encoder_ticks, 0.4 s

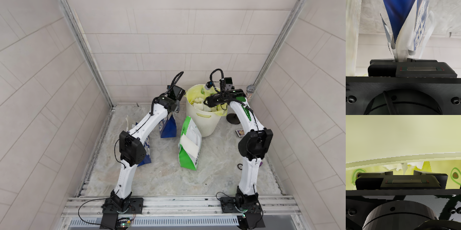R joints 7 120 125 -54 -18 -14, 535 -177 261, 56 39 -73, -51 86 6, 36. L joints -33 124 130 -56 -27 -29, 499 63 265, 72 6 -69, -8 100 0, 11. Camera -131 56 899, 65 -1 -76, -1 -100 1
2133,3416,3473,1429,1844,1884,36,1670,3458,3524,1406,1737,1718,11

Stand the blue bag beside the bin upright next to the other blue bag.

2078,3314,3468,1411,1574,1712,36,1822,3351,3342,1575,1823,1865,0
